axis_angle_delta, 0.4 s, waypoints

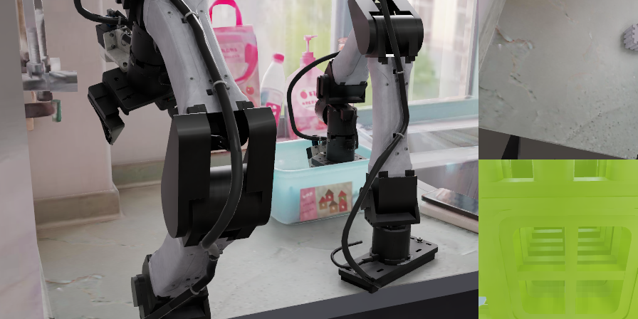R 236 -385 19, 0 0 -100, -32 -95 0, 54. L 133 172 304, 56 -25 -79, -15 -97 20, 92. Camera -646 738 558, 69 -66 -30, -69 -72 0

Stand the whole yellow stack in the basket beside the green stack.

right position: 0.0 0.0 0.0; rotation: -0.02 0.53 0.85 0.3; gripper: 6.9
left position: 0.0 0.0 0.0; rotation: 0.55 -0.41 0.72 0.7
